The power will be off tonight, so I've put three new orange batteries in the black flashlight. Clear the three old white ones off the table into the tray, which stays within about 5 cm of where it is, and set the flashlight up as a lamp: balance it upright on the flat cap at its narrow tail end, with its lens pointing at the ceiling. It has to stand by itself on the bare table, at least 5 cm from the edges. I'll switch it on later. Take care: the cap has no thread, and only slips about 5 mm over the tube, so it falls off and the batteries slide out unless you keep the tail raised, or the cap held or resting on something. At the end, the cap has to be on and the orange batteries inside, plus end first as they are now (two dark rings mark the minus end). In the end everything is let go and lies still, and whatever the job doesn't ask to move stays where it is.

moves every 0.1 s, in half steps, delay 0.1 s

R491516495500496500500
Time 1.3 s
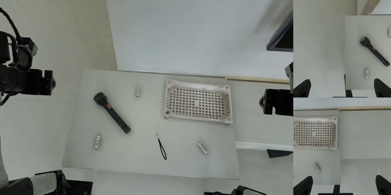C563 R602648322503590544600501492094 L424648336503589546600500494094

R480532492497490499500
R467554483497484499488
R457556481501478497488
R455552482504476496494
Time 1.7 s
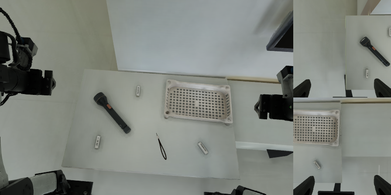C563 R600654320501592540600502494089 L424648336503589546600500494094

R457552486506476495490
R457556490507474496490
R456562488504474496495
R471536496507480496500
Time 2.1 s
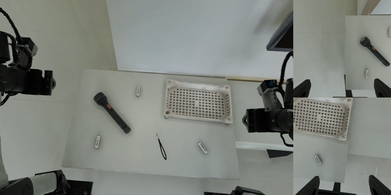C563 R592666316496593537600502505074 L424648336503589546600500494094

R470536497507480496491
R467544496507480496491
R455562486504474498495
R469542491505482497500
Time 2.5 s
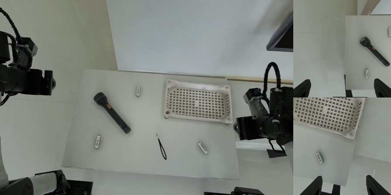C563 R585677313492593535599502517066 L424648336503589546600500494094

R471540495507482496490
R466544495507480496490
R457562486503476496495
R471542492504484498500
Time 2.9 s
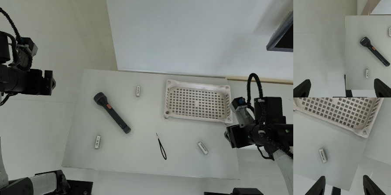C563 R579686310489594533596502528056 L424648336503589546600500494094

R473542495505484497490
R469546495508482498490
R461560488504478498495
R471544492504486498500
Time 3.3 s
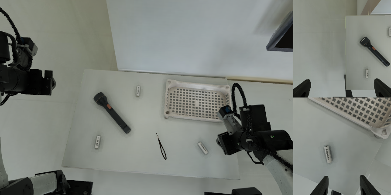C563 R573695307485594529593502538047 L424648336503589546600500494094

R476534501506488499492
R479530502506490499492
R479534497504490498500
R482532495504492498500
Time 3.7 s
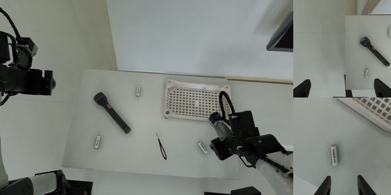C563 R569702306483594528589503546040 L424648336503589546600500494094

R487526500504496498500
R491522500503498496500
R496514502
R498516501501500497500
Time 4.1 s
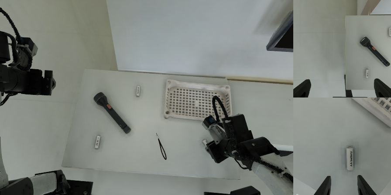C563 R566706305481594528587502550040 L424648336503589546600500494094

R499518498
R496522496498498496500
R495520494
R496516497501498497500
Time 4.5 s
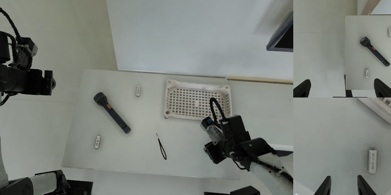C563 R565708305481594527586502551040 L424648336503589546600500494094

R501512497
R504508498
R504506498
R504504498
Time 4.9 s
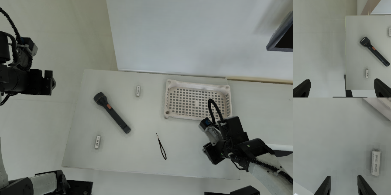C563 R564709304481594527585502552040 L424648336503589546600500494094

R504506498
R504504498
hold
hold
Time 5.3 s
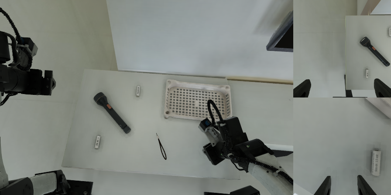C563 R564710304482594527585502552040 L424648336503589546600500494094

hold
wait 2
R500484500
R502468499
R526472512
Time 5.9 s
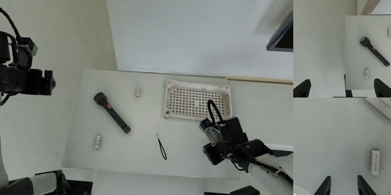C563 R565710304482594528586501552040 L424648336503589546600500494094

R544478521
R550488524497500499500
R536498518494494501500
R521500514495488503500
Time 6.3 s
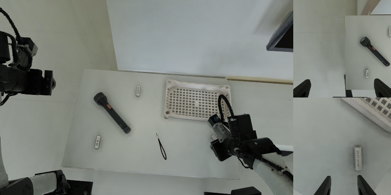C563 R572708308486594530589498546040 L424648336503589546600500494094

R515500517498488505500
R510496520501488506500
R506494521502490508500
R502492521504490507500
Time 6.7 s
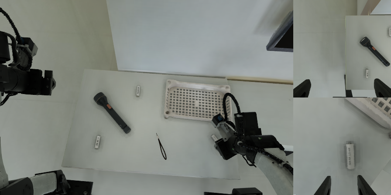C563 R576710308487595527588499547040 L424648336503589546600500494094

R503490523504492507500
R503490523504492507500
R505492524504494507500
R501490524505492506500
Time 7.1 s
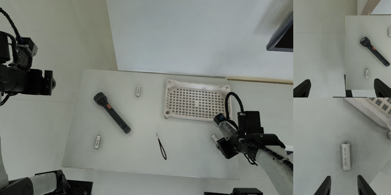C563 R579711309487596526588499548040 L424648336503589546600500494094

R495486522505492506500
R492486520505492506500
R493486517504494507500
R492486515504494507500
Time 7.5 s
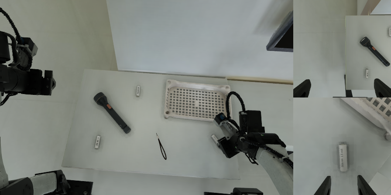C563 R579712310487595527588499548040 L424648336503589546600500494094

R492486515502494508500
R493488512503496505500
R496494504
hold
